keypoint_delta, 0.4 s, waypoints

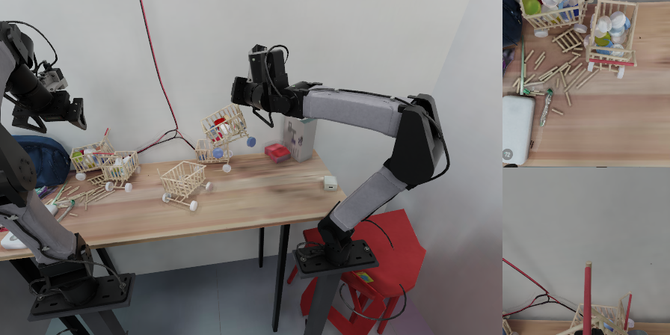R -30 264 742, -39 20 90, 90 30 33, 6. L -472 309 608, -5 89 45, 99 -1 14, 92. Camera 610, 0 58 81, 100 0 0

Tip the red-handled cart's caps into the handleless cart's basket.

R485485502503501501493497498
